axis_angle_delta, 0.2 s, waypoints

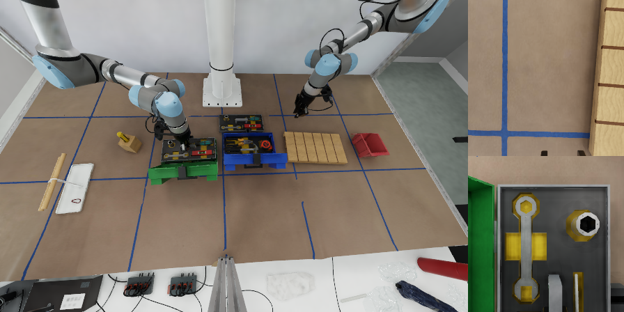R 469 -179 98, -1 -1 -100, -100 -3 1, 13. L 291 419 124, 0 0 -100, 100 0 0, 31. Camera 856 -3 807, -42 7 -91, 6 100 5

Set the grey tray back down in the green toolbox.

right position: 0.2 0.1 -0.3; rotation: 0.71 -0.60 0.36 0.2; gripper: 0.0
left position: 0.0 0.0 0.0; rotation: 0.12 0.33 -0.94 0.2; gripper: 3.1
